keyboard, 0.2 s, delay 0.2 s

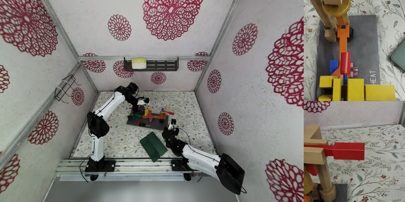R 149 721 383, 18 20 96, 98 1 -18, 0. L -61 674 474, 63 77 -8, -19 6 -98, 86. Camera 887, 0 77 64, 100 0 0

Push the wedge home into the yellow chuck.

L> f1 s1
